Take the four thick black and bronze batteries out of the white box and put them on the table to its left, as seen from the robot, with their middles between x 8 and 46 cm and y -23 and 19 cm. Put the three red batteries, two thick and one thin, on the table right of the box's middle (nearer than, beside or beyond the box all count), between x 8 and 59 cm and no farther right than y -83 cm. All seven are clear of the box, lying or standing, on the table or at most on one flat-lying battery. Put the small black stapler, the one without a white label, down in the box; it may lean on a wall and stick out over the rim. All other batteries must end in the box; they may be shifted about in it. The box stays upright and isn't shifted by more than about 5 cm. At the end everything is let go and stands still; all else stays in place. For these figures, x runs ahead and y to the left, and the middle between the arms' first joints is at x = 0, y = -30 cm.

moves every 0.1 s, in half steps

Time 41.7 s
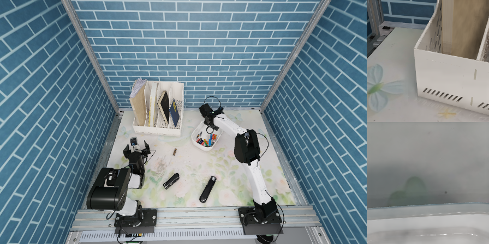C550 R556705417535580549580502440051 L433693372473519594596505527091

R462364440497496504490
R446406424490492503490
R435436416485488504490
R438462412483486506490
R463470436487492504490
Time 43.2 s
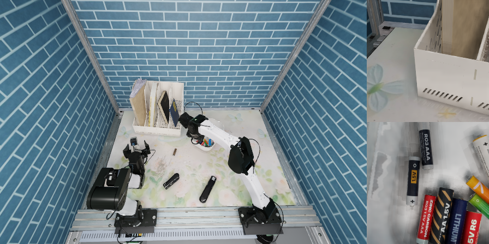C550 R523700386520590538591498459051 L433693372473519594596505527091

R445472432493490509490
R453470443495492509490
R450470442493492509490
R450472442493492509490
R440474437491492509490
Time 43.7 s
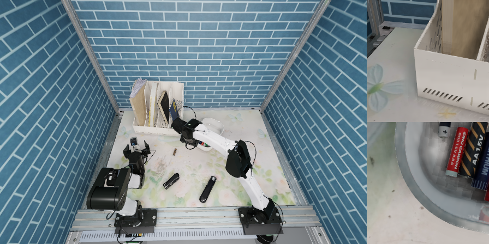C550 R512699375513593535594500465051 L433693372473519594596505527091

R451482445491492507490
R450494440489492505490
R452510439488492502490
R445514434486490502490
R455512443488492500490
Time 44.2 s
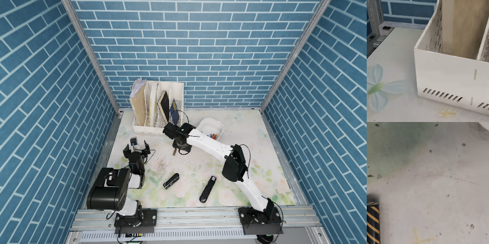C550 R500698365505595532596504472051 L433693372473519594596505527091

R453520443486490502490
R457528444484490502490
R450538440483488504490
R461532450486490502490
R470546457484490498490
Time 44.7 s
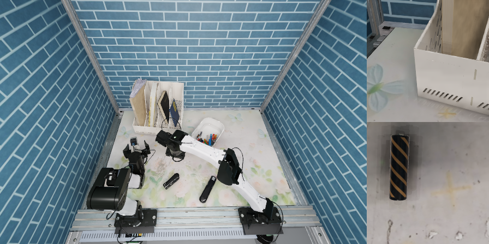C550 R491704355501597524598504480051 L433693372473519594596505527091

R478560471485492494490
R481578477483492492490
R491562481485494492490
R496556483487494492490
R498546488489492494490
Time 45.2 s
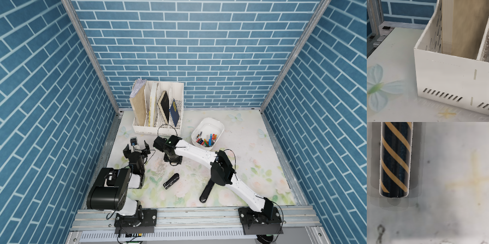C550 R488717352505599516598498482051 L433693372473519594596505527091

R495542491494494497490
R497546494496494499490
R501534494496496497514
R501518492496496497511
R503510492496496497508
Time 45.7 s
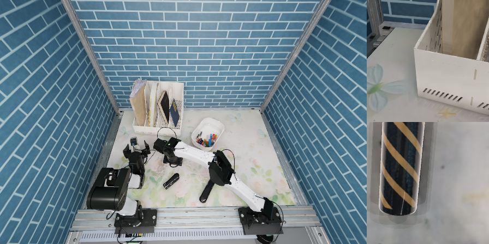C550 R487722352503599515599499483062 L433693372473519594596505527091

R505510491497496495500
R507510491497498495500
R509510491497498495500
R509476491
R509438491498498498500
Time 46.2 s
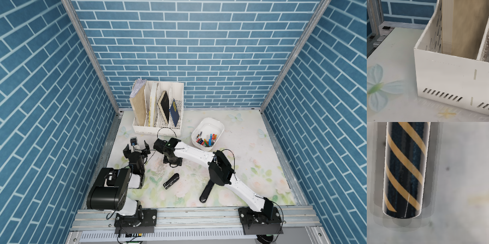C550 R486722353503599516599500483062 L433693372473519594596505527091

R518392501503500506500
R531368508509502511500
R558378518505504507500
R567384538505506507500
R578408549504506501500
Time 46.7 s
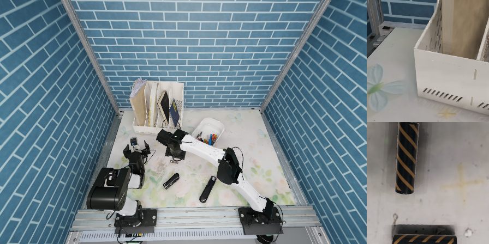C550 R491704357497598520598507481062 L433693372473519594596505527091

R566446534
R569468526497500492500
R573472526497500492500
R580466533499500494500
R564456531
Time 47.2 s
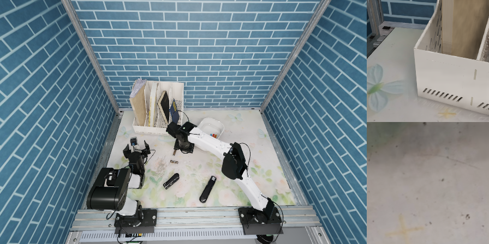C550 R504704365503598517597501477062 L433693372473519594596505527091

R567452540502502500500
R565454539
R573458543502500498500
R559462528
R560460533502500500460
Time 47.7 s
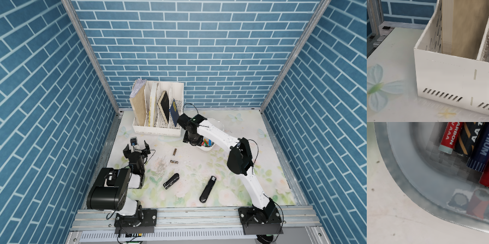C550 R517702375505598517596500473053 L433693372473519594596505527091

R564458533502498498460
R573458541502500498466
R560458531502498498486
R564456533502500498493
R564454535
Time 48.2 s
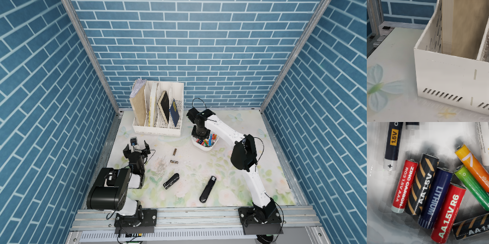C550 R529701383507598516595498470009 L433693372473519594596505527091

R569452542504500499500
R556456532
R562462535502500498500
R564476535499500496500
R573484541497500494500
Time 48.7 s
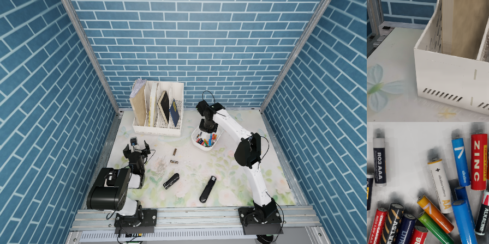C550 R539696391507598519595499468009 L433693372473519594596505527091

R558496530497500494500
R552530517489498490500
R538548505485498490500
R529554506485496490500
R525550508489496492500
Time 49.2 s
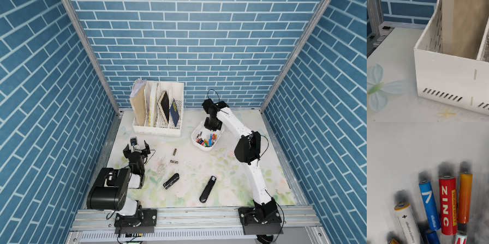C550 R548702398510598515594495466009 L433693372473519594596505527091

R523534507491498495500
R519514507
R514516504
R508518497495498495500
R505520495495498495500
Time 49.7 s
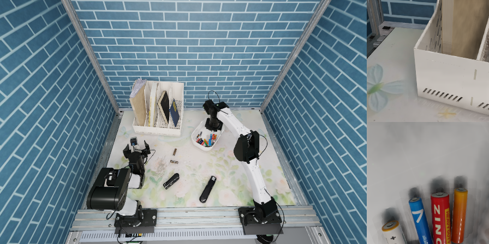C550 R551705400511598513594494466009 L433693372473519594596505527091

R507526495493498495500
R507530495493498495500
R507532495493498495500
R507528495495498495500
R507522493495498495500
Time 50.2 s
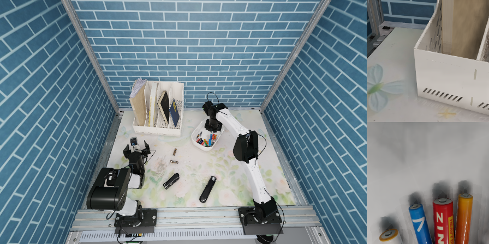C550 R550708400512599512594493466009 L433693372473519594596505527091

R509516493495498495500
R507510495
R507508495
R507508495
R507508495
R507508495
R507508495
R507506495
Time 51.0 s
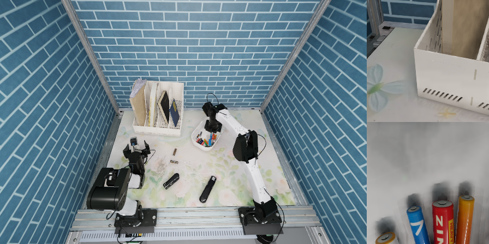C550 R551710400512599511594492467009 L433693372473519594596505527091

R507502495
R506498497
R506498497
R506498497
R506498497
R506498497
R506498497
R506498497
R506498497
R506498497
R506498497
R504498499
R504498499
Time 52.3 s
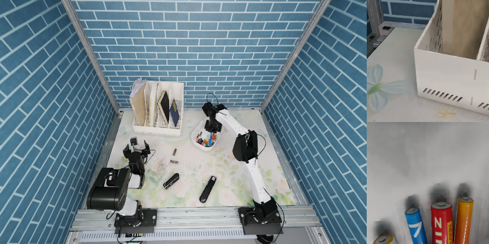C550 R551710400513599511594492467009 L433693372473519594596505527091

R504498499
hold
hold
R505500505
R507502509503502496500
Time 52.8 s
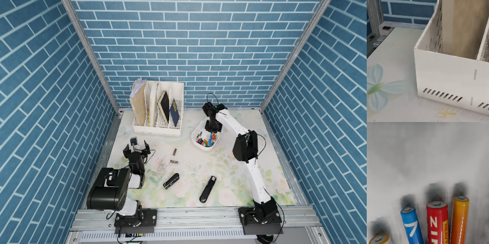C550 R551710400513599511594491467009 L433693372473519594596505527091

R509508509501502494500
R507514505499500494500
R508518503497500494500
R508518503497500494500
R507516505499500494500
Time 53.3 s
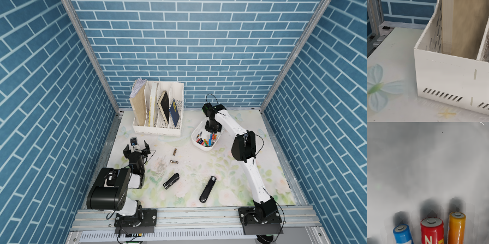C550 R553713401517598510594487467009 L433693372473519594596505527091

R507514505
R506516503
R504518503501500496500
R502524500
R502528500
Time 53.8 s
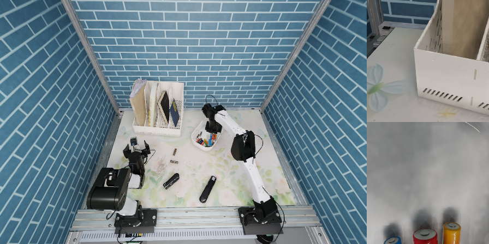C550 R554715401519598509593485467009 L433693372473519594596505527091

R500528500
R497518504
R495510505504500501500
R495510507504500503507
R495514505504500503507
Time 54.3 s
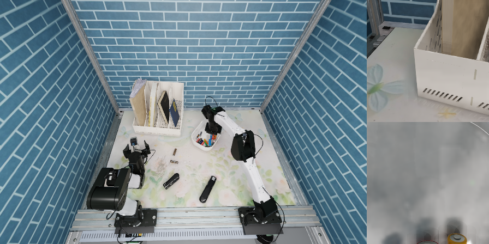C550 R554718401520598509593484467013 L433693372473519594596505527091

R495516503504500503506
R498516502
R498512502506500503500
R495506503508500503500
R495500503508500503500
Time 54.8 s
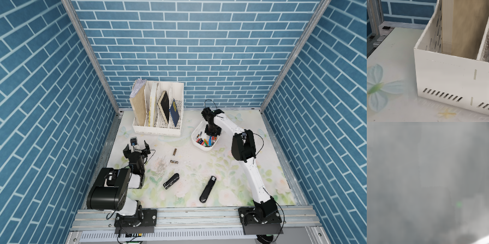C550 R554722401520598510593484467016 L433693372473519594596505527091

R498504502506500503500
R498508498
R501514496
R501518494
R501524494
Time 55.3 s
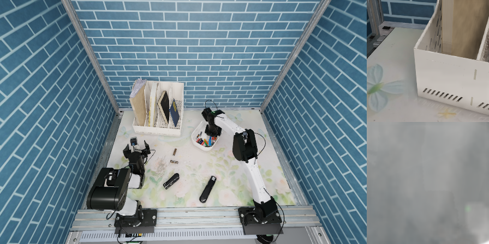C550 R554723401519597512593486467016 L433693372473519594596505527091

R501528492
R501534490
R502540488
R500500500500500500500
hold
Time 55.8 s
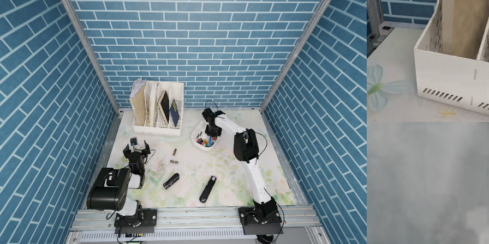C550 R554722401518597514593487467016 L433693372473519594596505527091

hold
hold
R500502500500500500489
R500502502502500500489
R500502502502500500493
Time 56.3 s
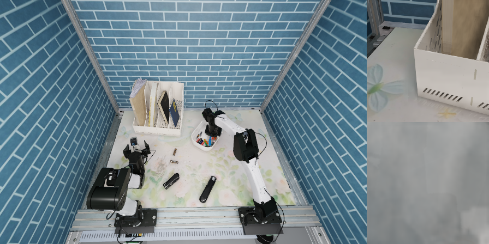C550 R554723401518597513593487467013 L433693372473519594596505527091

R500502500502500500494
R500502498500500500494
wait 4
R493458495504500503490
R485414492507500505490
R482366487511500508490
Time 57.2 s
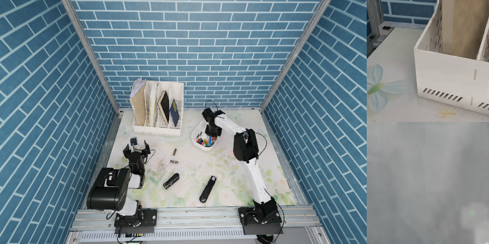C550 R555721400519597512593486467013 L433693372473519594596505527091

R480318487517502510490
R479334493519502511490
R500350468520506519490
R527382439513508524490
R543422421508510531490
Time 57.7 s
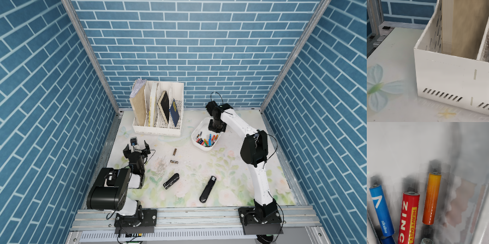C550 R557700393514598516593492465000 L433693372473519594596505527091

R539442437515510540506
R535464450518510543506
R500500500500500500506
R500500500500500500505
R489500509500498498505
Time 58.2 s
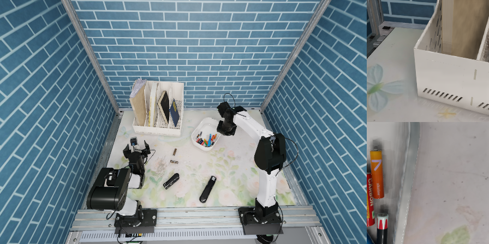C550 R565698386508598516591499460001 L433693372473519594596505527091

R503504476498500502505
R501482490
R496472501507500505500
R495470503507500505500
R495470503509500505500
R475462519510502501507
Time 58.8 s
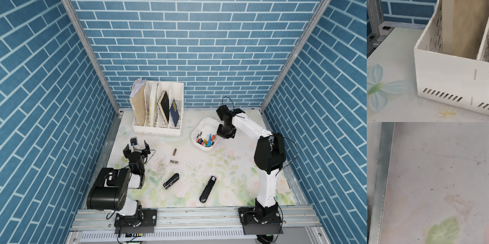C550 R565701383509599512592496460003 L433693372473519594596505527091

R455452536510504499507
R434462555509508495505
R422490554503510490500
R437516530494512487500
R467540503488512486500
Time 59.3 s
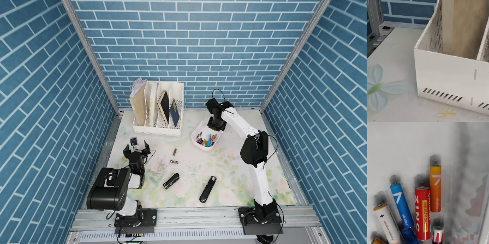C550 R552698396512598518591496458009 L433693372473519594596505527091

R494542487488510488500
R503538482489508490500
R501534490491506495500
R499538492491504495500
R499532494492504497500
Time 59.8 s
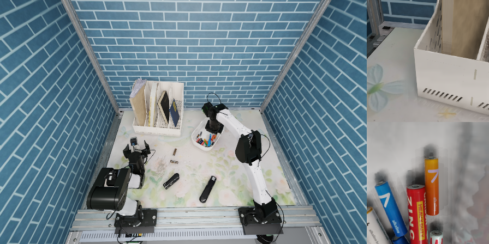C550 R552706394518598511589489456009 L433693372473519594596505527091

R497522495
R495512495498504500500
R495514495
R495520495498502498500
R497524495
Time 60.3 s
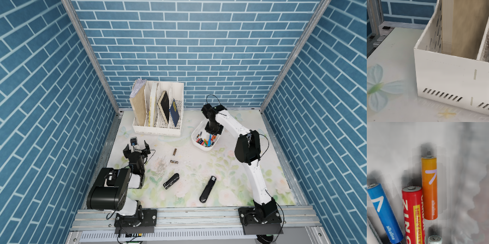C550 R552708394519598509589487456009 L433693372473519594596505527091

R496522497
R496518497
R496512499
R496510499
R496506499
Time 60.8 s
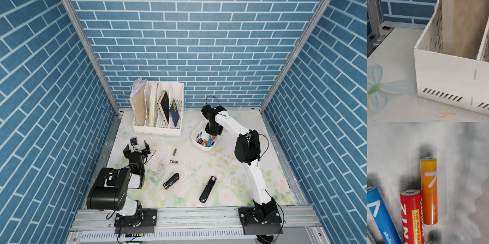C550 R552710394519598509589487456009 L433693372473519594596505527091

R496506499
R496506497
R496508497
R496506497
R496506497
R496506499
R496506497
R496506497
R496506497
R496506497
R496506497
R496506497
R496504499
R496502499
R496502499
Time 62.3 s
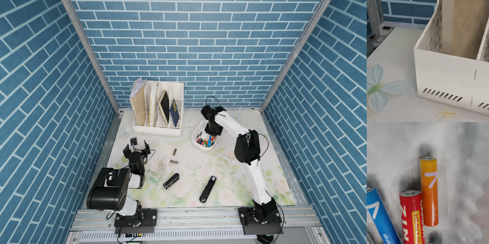C550 R552710394519598509588487455009 L433693372473519594596505527091

hold
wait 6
R503500505500500502500
R505504507499502504500
R509510509499502506500
R509512511499500508500
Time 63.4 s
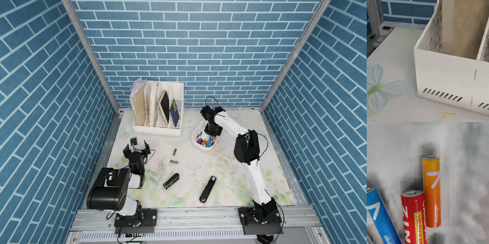C550 R552712394519598508588486455009 L433693372473519594596505527091

R507510511499500508500
R507514509497500508500
R503520506497498508500
R501522506497498510500
R499518506499498508500
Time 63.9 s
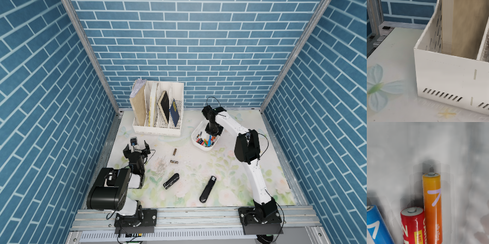C550 R553713396518598509588488454009 L433693372473519594596505527091

R501520504497498508500
R501522504497498508500
R503524505497498510500
R504522503497498508500
R504524501497498508500
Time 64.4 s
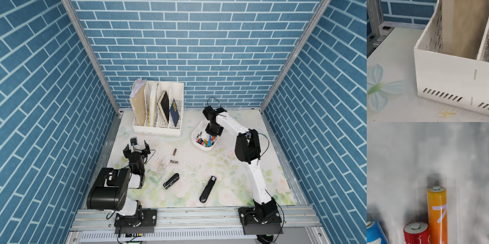C550 R554716397516598509588490454009 L433693372473519594596505527091

R500522500497498506500
R498524498497498506500
R498522500497498506500
R500526498495498505500
R500524498495498505500
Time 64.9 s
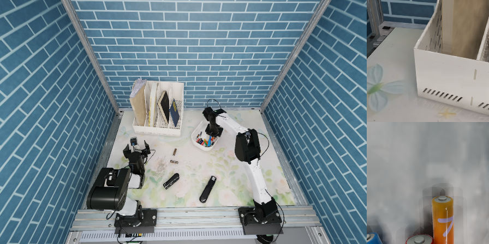C550 R554718397516598510588491454009 L433693372473519594596505527091

R501528496495498505508
R501528496495498505508
R501528496495498505500
R501520496497498506500
R503512496501498506500
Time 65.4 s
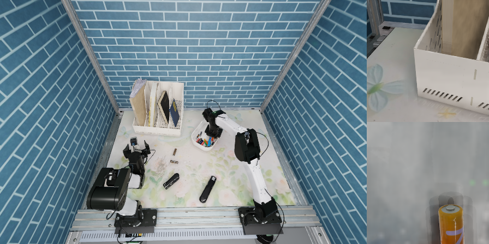C550 R553721398515598510588491454016 L433693372473519594596505527091

R503514496501498506500
R503518494501498506500
R503524492
R503530492
R503534490
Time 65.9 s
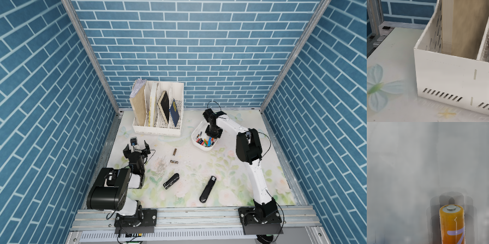C550 R553721398514598513588494454017 L433693372473519594596505527091

R500500500500500500500
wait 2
R504502501
R504502501
R504502501
R504502501
R498502500500498500500
R492502497500494500500
R492502497
R493502495498498500500
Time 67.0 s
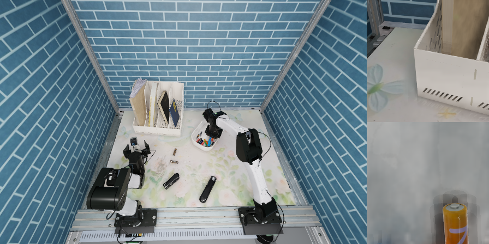C550 R553721398513598514589494454017 L433693372473519594596505527091

R495508493
R497514494
R497518495
R497524494496498499500
R499526492
R499532490
R499538490
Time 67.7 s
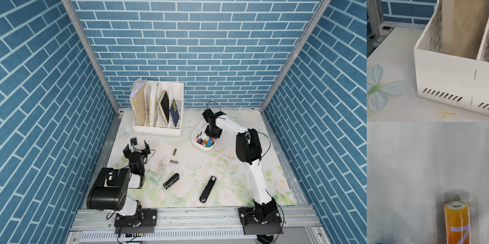C550 R553721398514598514589494454017 L433693372473519594596505527091

R500544488494498499500
R500548488494500499500
R500500500500500500500
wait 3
R500480500
R500460500
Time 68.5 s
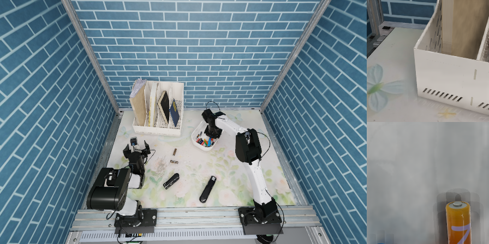C550 R552720398515598515589493455017 L433693372473519594596505527091

R495444495494500503492
R492440487488500502492
R495462481486500502500
R500488474484500502500
R504506470484500500500
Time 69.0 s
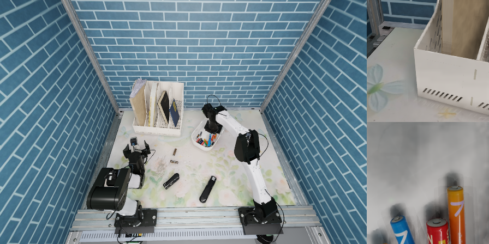C550 R552711399515598513589492455008 L433693372473519594596505527091

R501506478490500501500
R498500488494500503500
R495496493
R495496493
R495496495
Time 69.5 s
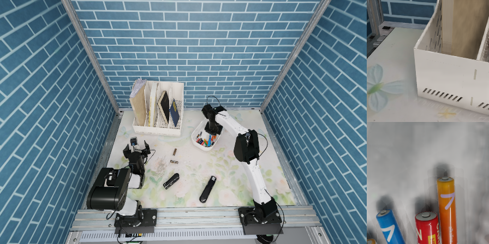C550 R552712397516598510589490455008 L433693372473519594596505527091

R497496495
R497496495
R497496495
R495496495
R495496495
R497496495
R496496497
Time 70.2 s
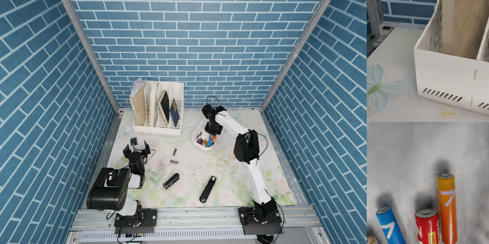C550 R552712397515598509589491455008 L433693372473519594596505527091

R496496497
R496496497
R498496498
R498496498
R496496497
R496496497
R496496497
R498496498
R496496497
R496496497
R496502497
R496508499
R496514499500498502500
R494520499500496502500
R494522497
R494522499
R492522501499494504500
R492522501497494504500
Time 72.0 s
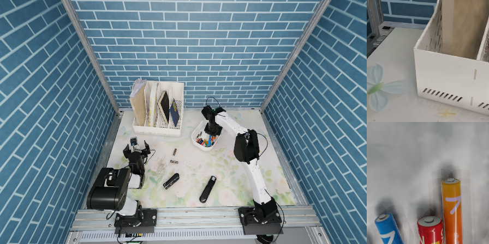C550 R552715397515598509589491455008 L433693372473519594596505527091

R492526499497494504500
R494526499
R494524499
R496524497
R496524499
